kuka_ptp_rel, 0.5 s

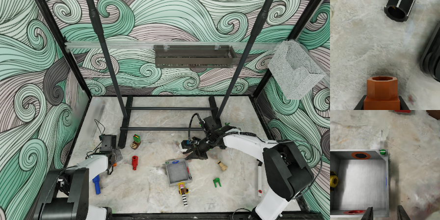R joints 27 105 64 -35 -42 -69, 276 -41 87, -12 69 -71, 98 17 0, 25. L joints 1 86 32 -10 -13 -24, 302 343 20, 43 22 -87, 46 -89 0, 31. Camera -52 74 844, 63 -1 -78, -1 -100 1

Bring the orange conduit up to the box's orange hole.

R: GRIP(25.1)
L: PTP_REL {A1 -8.04, A2 -4.86, A3 8.94, A4 -13.45, A5 0.07, A6 -0.19}
L: GRIP(0.0)
